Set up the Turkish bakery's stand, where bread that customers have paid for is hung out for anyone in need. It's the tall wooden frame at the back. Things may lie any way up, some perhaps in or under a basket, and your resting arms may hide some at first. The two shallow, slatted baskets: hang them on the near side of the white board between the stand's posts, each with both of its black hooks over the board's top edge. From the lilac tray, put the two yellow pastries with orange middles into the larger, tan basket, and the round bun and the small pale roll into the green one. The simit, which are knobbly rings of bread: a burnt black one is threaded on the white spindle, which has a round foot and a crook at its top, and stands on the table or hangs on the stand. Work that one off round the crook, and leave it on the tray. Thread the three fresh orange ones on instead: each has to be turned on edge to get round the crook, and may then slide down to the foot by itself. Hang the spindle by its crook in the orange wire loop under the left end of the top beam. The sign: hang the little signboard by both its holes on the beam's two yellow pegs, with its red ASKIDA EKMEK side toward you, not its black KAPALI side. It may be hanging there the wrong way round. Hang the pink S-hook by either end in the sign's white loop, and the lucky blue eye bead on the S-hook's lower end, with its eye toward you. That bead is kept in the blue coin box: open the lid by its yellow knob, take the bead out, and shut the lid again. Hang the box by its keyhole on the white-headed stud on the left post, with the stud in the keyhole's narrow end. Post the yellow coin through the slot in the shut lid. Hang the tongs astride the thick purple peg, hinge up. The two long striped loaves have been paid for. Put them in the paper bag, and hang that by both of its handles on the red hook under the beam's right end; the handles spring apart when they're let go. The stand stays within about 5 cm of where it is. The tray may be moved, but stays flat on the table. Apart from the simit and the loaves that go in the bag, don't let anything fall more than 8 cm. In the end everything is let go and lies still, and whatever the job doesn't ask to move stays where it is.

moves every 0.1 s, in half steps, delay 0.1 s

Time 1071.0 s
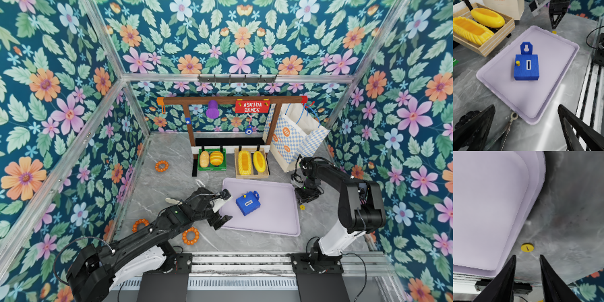C552 R597722340506599486594498533039 L502697323565565538552499414092

R503542484493502498500
R503542484491502499500
R505540482491502499500
R503534484492500500500
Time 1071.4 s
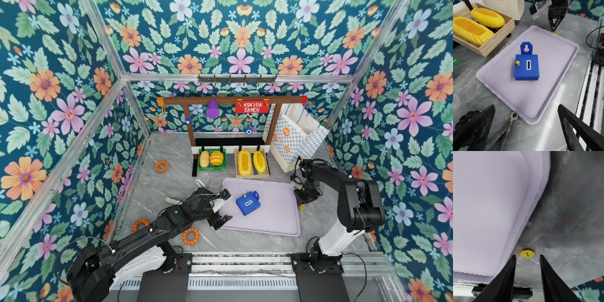C552 R597725340506599487594498533039 L502697323565565538552499414092

R503528482492502500500
R503524482491502499495
R505524482491502499495
R504524480489502499494
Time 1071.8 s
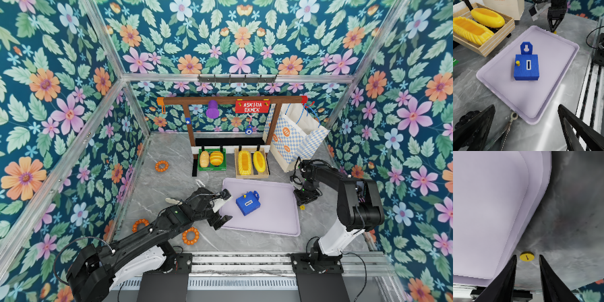C552 R597726340506599487594498533036 L502697323565565538552499414092

R504524480489502499494
R503520482491502499494
R503510491496500499494
R503502497500500500494
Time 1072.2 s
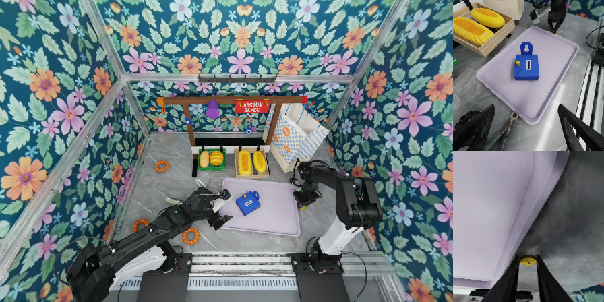C552 R598729338506598484594499533027 L502697323565565538552499414092

R502500499500500500494
R500500500500500500494
R500500500500500500495
R502500499500500500495
